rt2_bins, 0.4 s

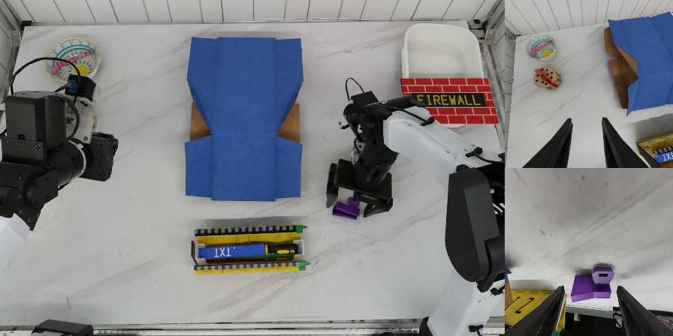R 270 -183 28, -29 18 -94, -26 -96 -11, 74. L 324 256 199, 62 -11 -77, -18 -98 0, 41. Camera -7 6 846, 40 0 -91, -1 -100 0

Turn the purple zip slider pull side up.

0 127 128 128 128 128 128 51 128 128 128 128 128 128 139
